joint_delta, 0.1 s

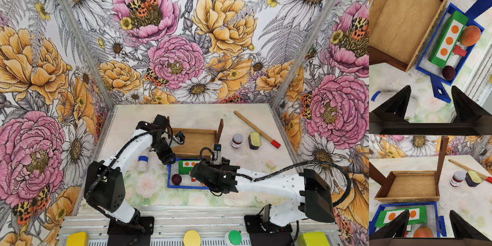R joints 68 85 59 -41 56 62, 244 -70 165, 85 -10 -52, -11 -99 1, 79. L joints -22 91 76 -64 18 38, 274 136 139, 3 -34 -94, -89 -44 13, 75. Camera -126 71 889, 63 -1 -78, -1 -100 0

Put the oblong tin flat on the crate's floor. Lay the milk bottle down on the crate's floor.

R366388411597393318501 L567462522455448401501
